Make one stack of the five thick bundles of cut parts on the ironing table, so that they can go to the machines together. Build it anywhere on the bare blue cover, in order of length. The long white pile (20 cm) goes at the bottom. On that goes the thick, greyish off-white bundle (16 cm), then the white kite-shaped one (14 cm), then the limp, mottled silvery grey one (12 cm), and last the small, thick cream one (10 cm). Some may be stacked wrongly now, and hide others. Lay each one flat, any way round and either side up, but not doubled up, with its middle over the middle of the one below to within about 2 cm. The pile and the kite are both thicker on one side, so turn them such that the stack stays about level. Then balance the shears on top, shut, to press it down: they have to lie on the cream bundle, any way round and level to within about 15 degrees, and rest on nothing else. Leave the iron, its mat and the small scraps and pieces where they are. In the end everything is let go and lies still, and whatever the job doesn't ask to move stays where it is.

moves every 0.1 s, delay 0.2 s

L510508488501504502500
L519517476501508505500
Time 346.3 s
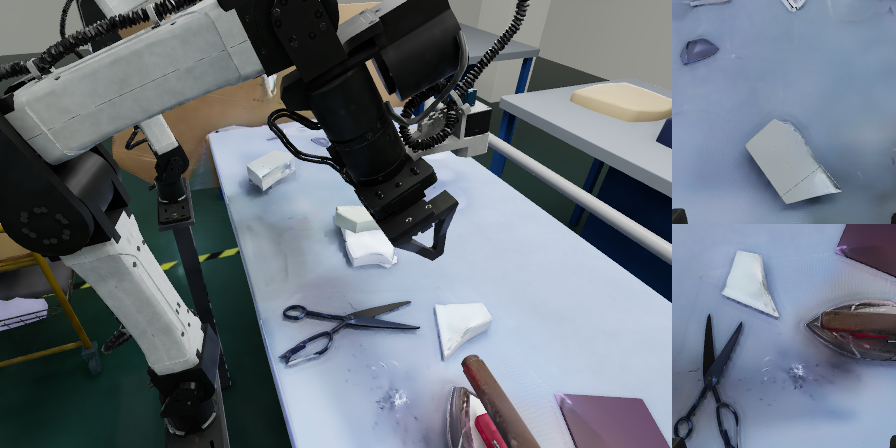C537 R523573339546588515529501404094 L465566501549586514532497405094

L531527462502514508500
L537532460503515509500
L540534460504515509500
L541534461504515508500
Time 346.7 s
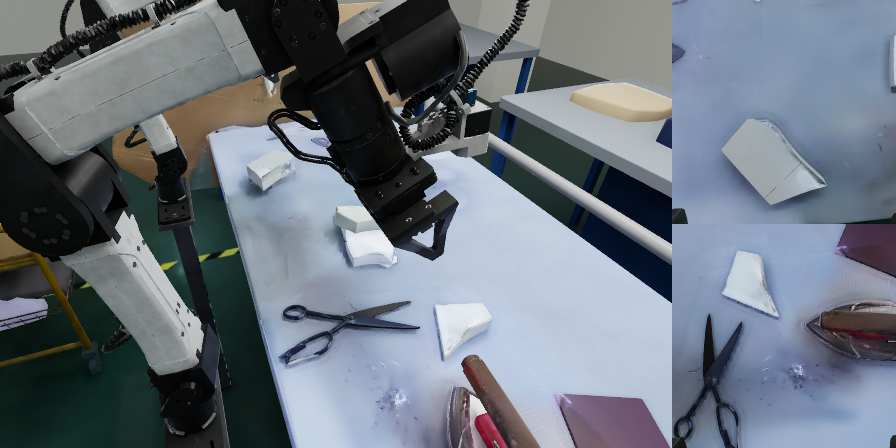C537 R523573339546588515529501404094 L471571490545589507518498402094

L541533462504516507500
L541533461503517507500
L541533460503519507500
L541531459502521506500
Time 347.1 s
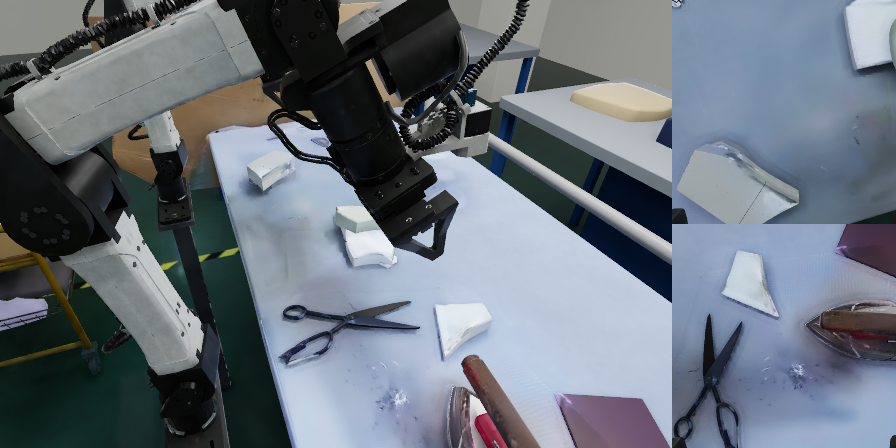C537 R523573339546588515529501404094 L485585472534594499493501400094

L543525458501524504500
L544522457500526503500
L543522455499527503500
L541525452497529504500
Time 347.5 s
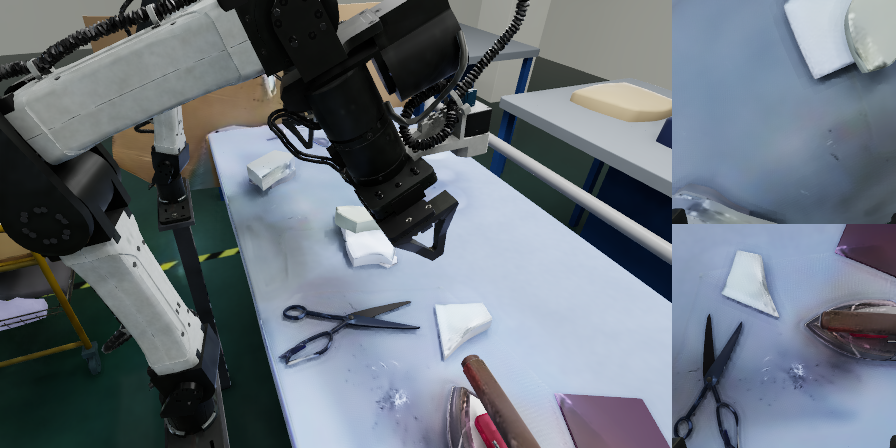C537 R523573339546588515529501404094 L497598458523597495470502405094

L536525453495529505500
L532524455494529505500
L521518464494525506500
L510514471494522507500
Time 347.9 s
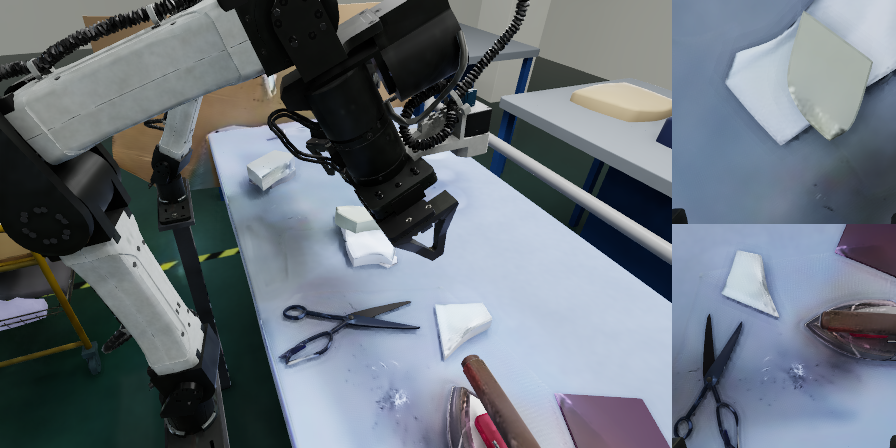C537 R523573339546588515529501404094 L511607443518598487445499416094

L497508482496515507500
L490504490497510507500
L487502494497506507500
L488501495498504506500
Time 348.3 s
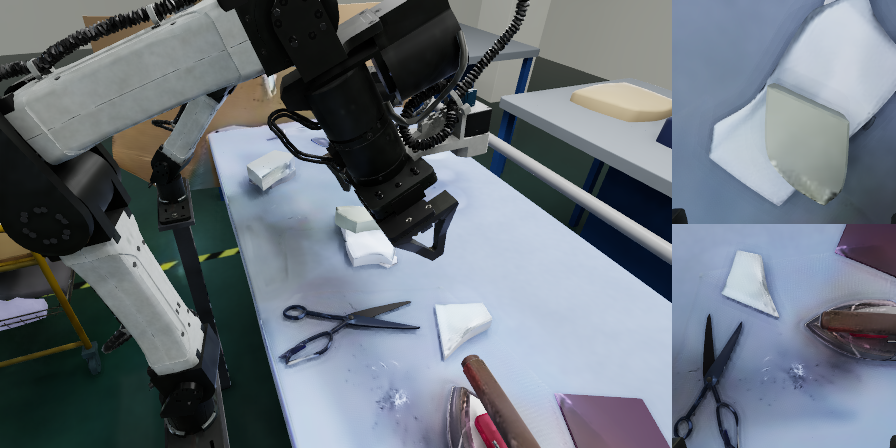C537 R523573339546588515529501404094 L516610437515597482433497426094

L489502495498503506500
L490502495498502506500
L491502496498502505500
L493503497499501504500
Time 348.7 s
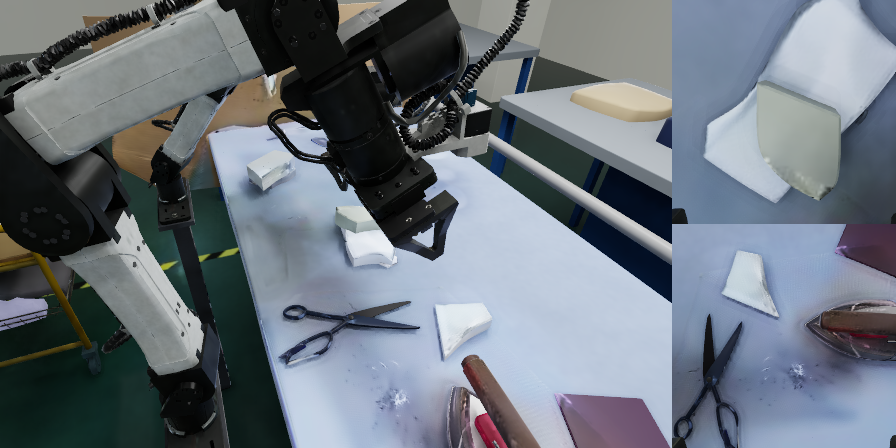C537 R523573339546588515529501404094 L515610436513597481431495428094

L495502498
L498501499
hold
hold
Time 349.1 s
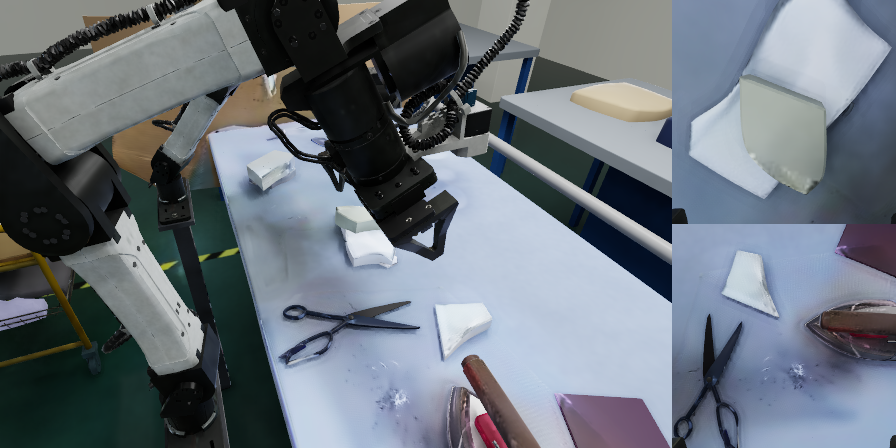C537 R523573339546588515529501404094 L513611435509598480431491428094

hold
hold
L504513496503501503500
L508526492507501507500
L508541491509501510500
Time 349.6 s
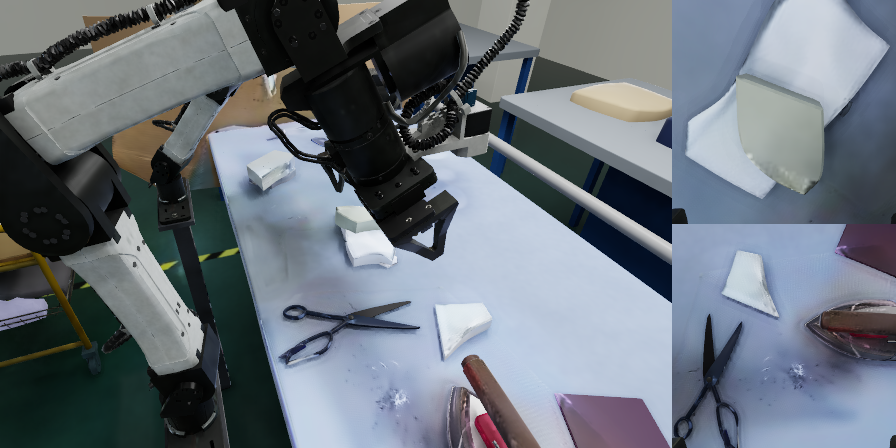C537 R523573339546588515529501404094 L514611435508598480431491429094

L502549495511501512500
L495542504509499509500
L497531508507498504500
L498520509505498501500
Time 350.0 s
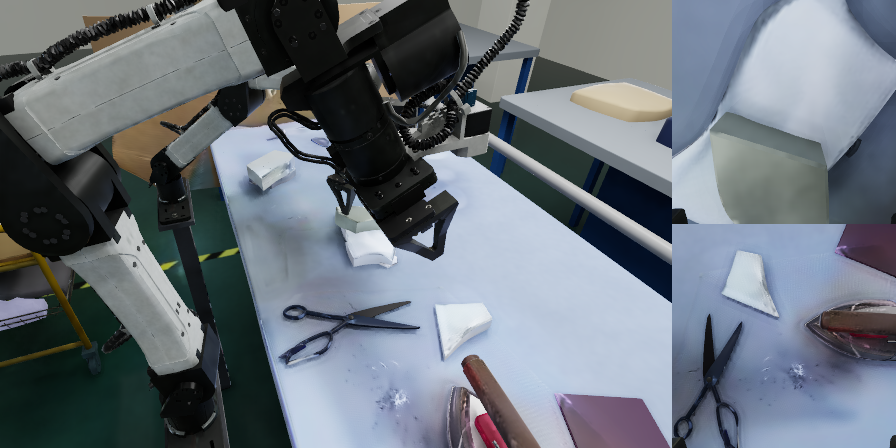C537 R523573339546588515529501404094 L516625429497599485428487431094

L504516508504497497500
L508511506503498495500
L508508506503498495500
L510501506503498494500
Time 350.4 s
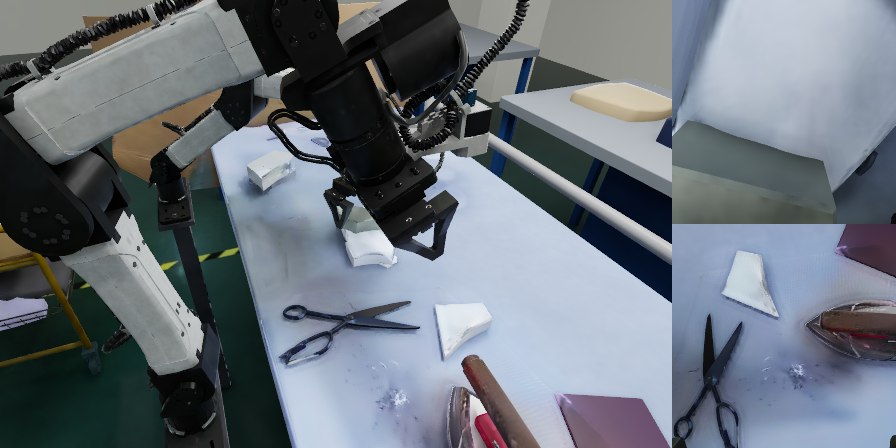C537 R523573339546588515529501404094 L513633430491599487429485431094

L508499506503498494500
L506498507503497495495
L505498507503497496495
L506494506503498495490
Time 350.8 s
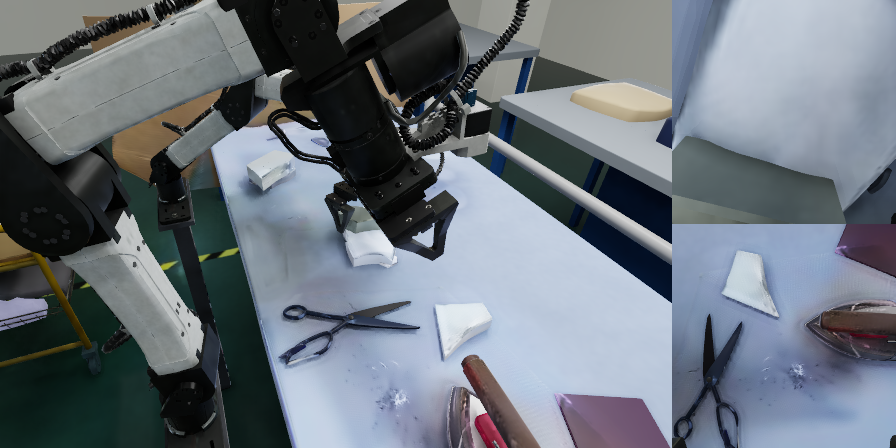C537 R523573339546588515529501404094 L514635430492599487429485431092

L507494506503498495490
L505494506503498496490
L504492504502498496490
L503491503501499497490
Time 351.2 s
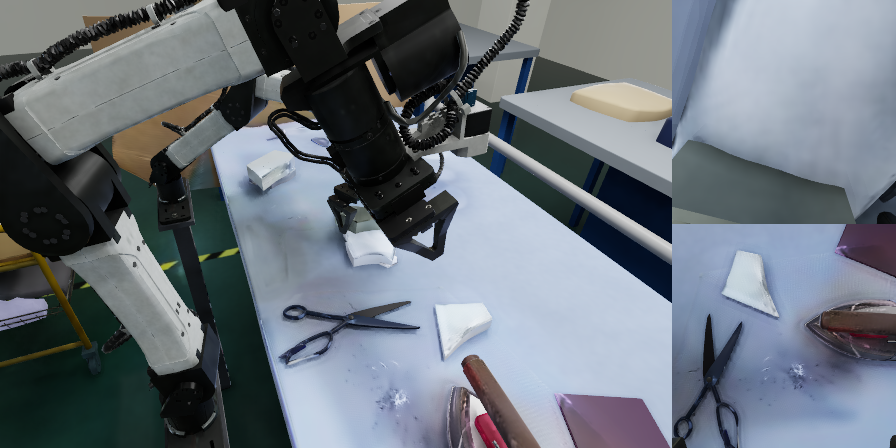C537 R523573339546588515529501404094 L515636431494599489429488430078

L502491501500499498490
L501494500499500499490
L501497500499500499490
L501498500499500500490
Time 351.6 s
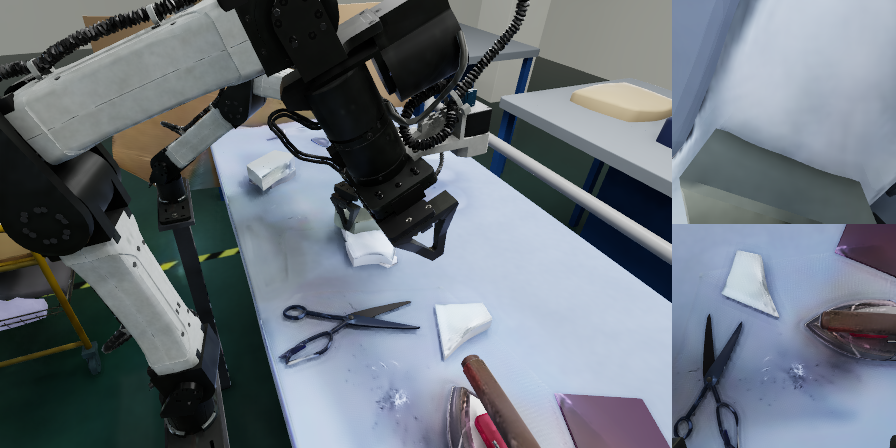C537 R523573339546588515529501404094 L516634432496599490430490429063

L501498500500500500490
L500499500500500500490
L500499500500500500495
L500499500500500500495
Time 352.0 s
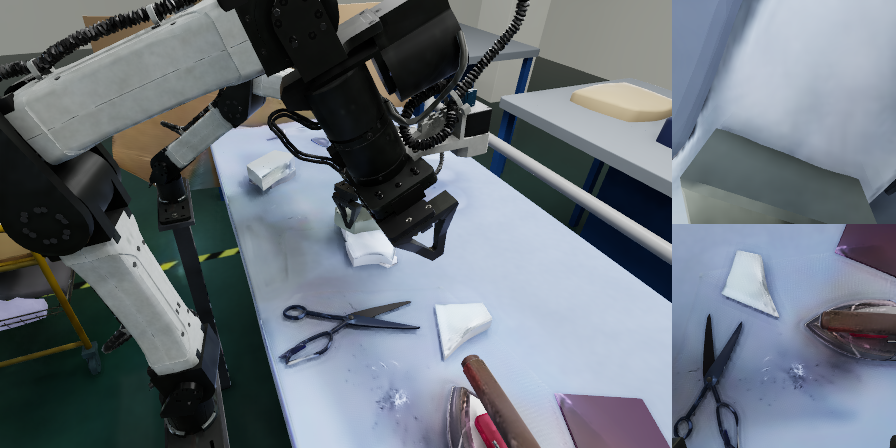C537 R523573339546588515529501404094 L516634432497599490430490429057

L500499500500500500495
L500499500500500500505
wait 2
L500490500
L500480500
L493464498499499496500
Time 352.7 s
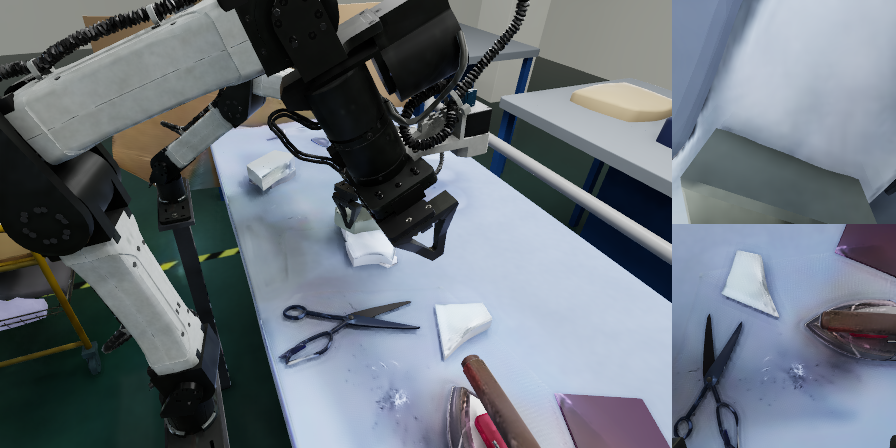C537 R523573339546588515529501404094 L516633431497599489430491430057

L483456497498498494500
L456461489498497494500
L441467478497496492500
L432488468497495492500
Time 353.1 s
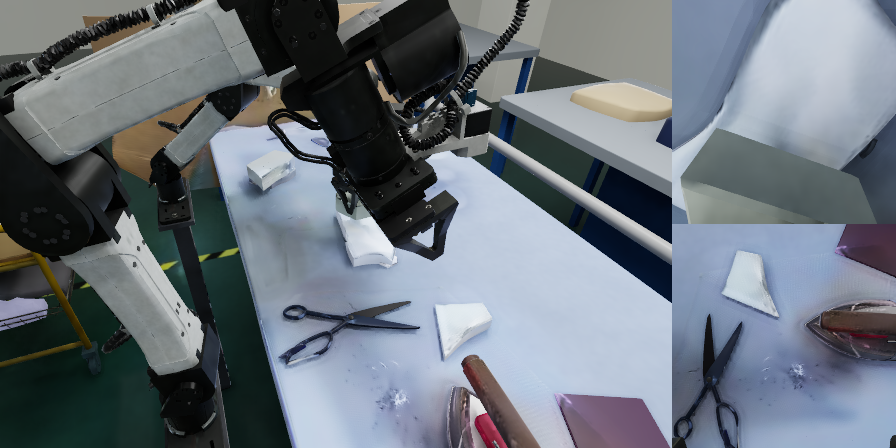C537 R523573339546588515529501404094 L512619432505599487431494428057

L436504461496495491500
L447525465498493493500
L455537470499491495500
L474540478501492498500
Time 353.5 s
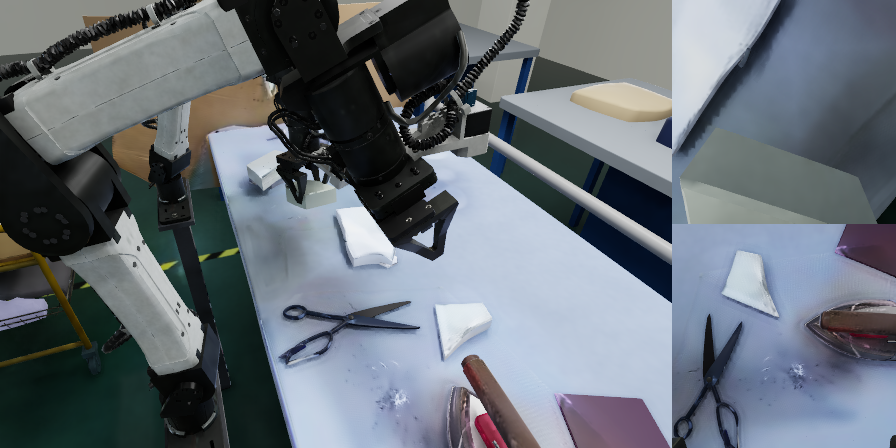C537 R523573339546588515529501404094 L484614423508599486431495427057

L487539485502493500500
L501526490501494498500
L504521495501496498500
L502518498
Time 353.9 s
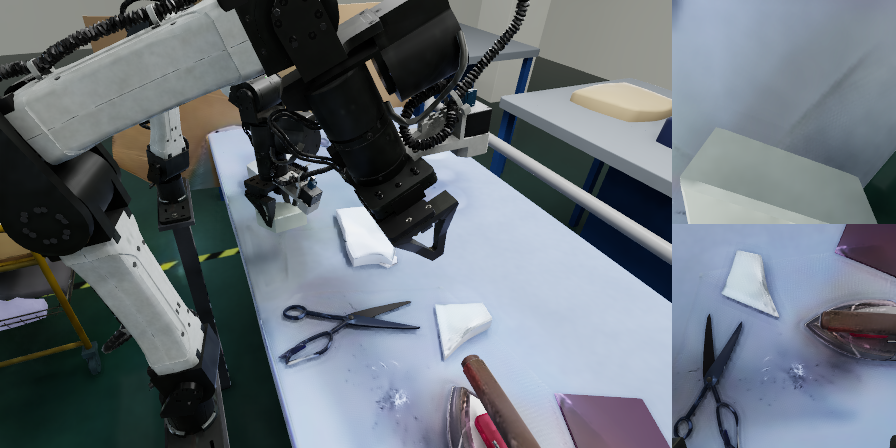C537 R523573339546588515529501404094 L476622418510599487436496424057

L501517499
L500516499
L499516499
L498515499
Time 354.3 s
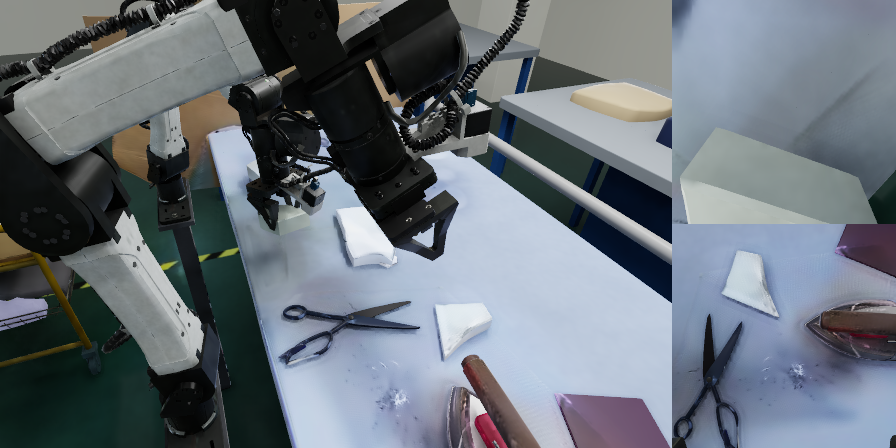C537 R523573339546588515529501404094 L477623418512598487437497422057

L499512499
L500509500
L500505500
L499502500
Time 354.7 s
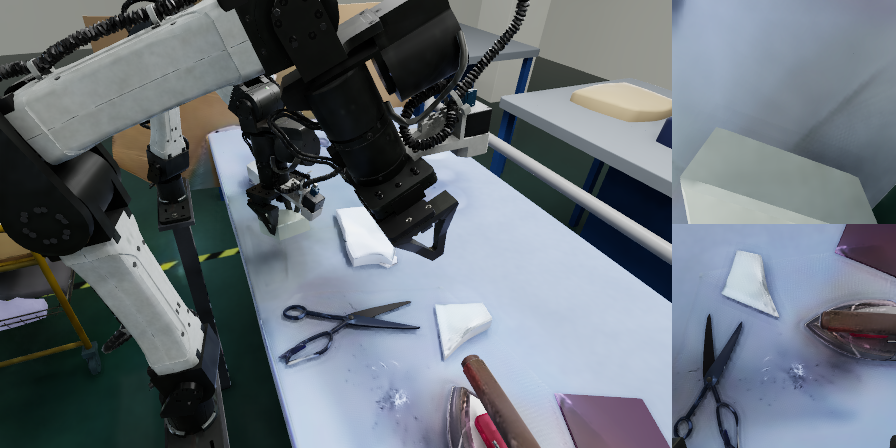C537 R523573339546588515529501404094 L477626418511599488437498422057

hold
hold
L505508496
L511516491
L513521490
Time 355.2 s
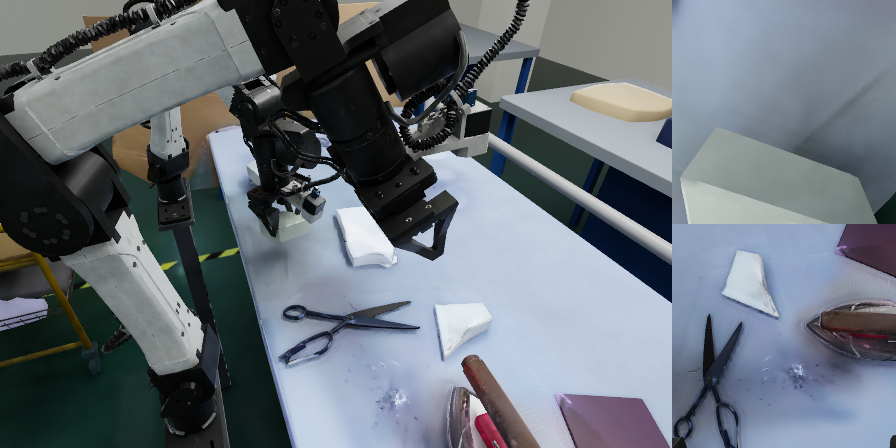C537 R523573339546588515529501404094 L477627418511599489437498422057

L513517490
L512509491498500497500
L510506493498500497500
L506506495
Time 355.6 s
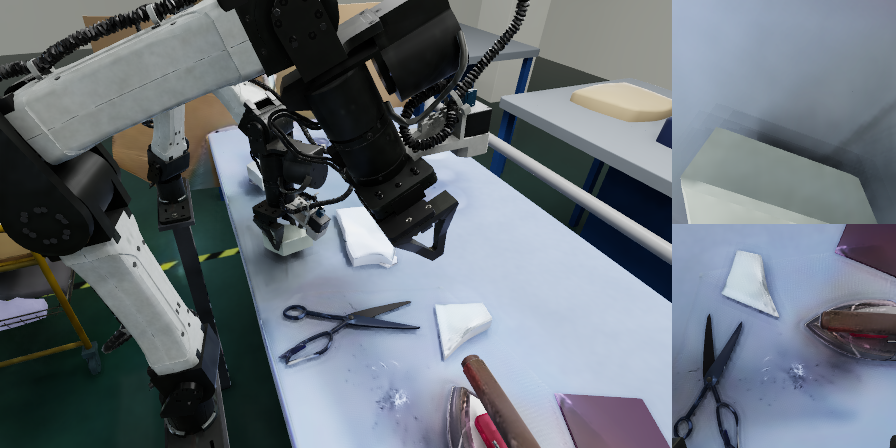C537 R523573339546588515529501404094 L479635416508599490437497422057

L504506497
L502504499
L501502499
hold
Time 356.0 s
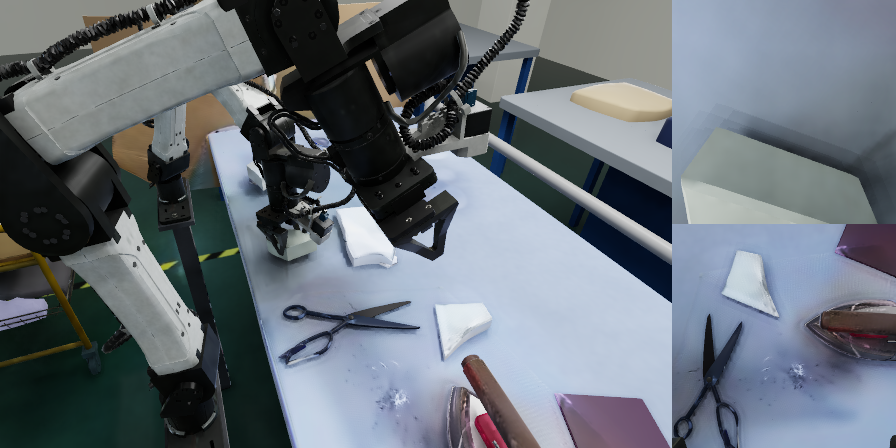C537 R523573339546588515529501404094 L480637415510599489437498422057

hold
hold
hold
L500501500500500500531
L500501500500500500531
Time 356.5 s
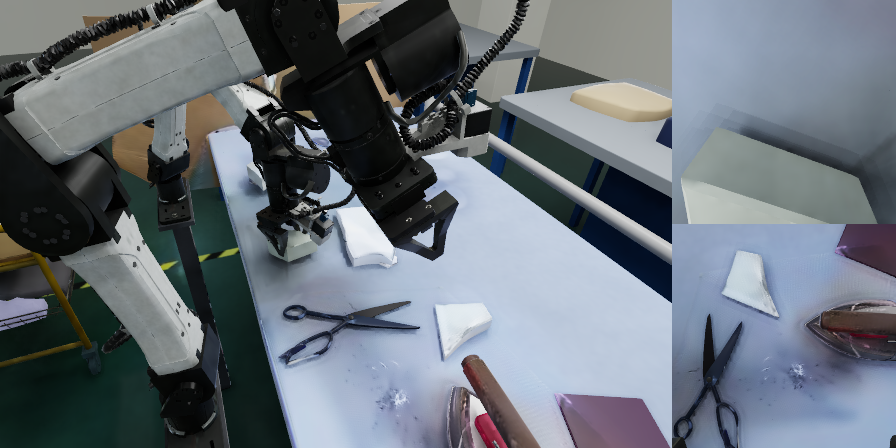C537 R523573339546588515529501404094 L481637415510599489437498422057

L500500500500500500517
hold
hold
hold
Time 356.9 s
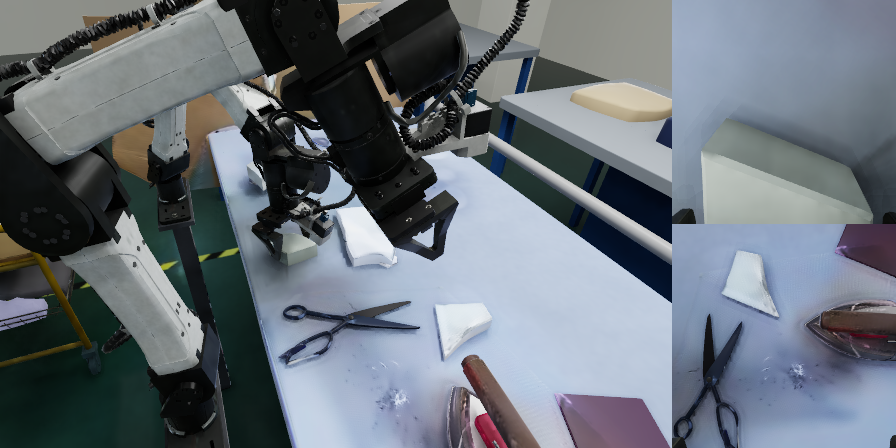C537 R523573339546588515529501404094 L481637415510599489437498422087

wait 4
L499491501
L499482501
L499461501500498500500
L499440502500497500500
L495437515500484499500
L487443531502473499500
L477455550503465500500
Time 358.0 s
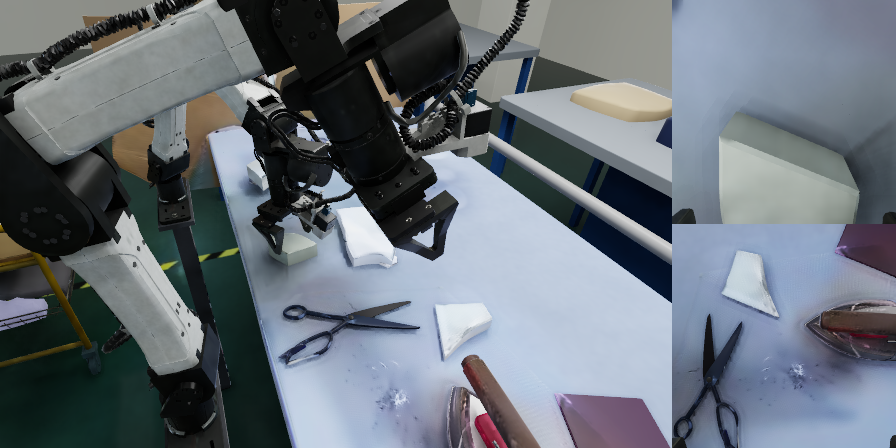C537 R523573339546588515529501404094 L482628414511599489440498420087

L476465561504461501500
L473475569505460501505
L472479569505461500505
L472480567504462499505
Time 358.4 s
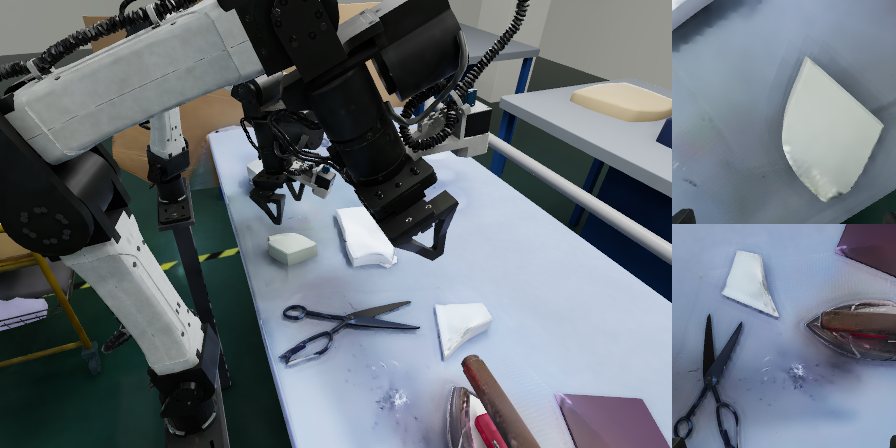C537 R523573339546588515529501404094 L479618429515599496471500404089

L473480566504463497500
L473482566503464496500
L472484566503464496500
L472486566503465496500
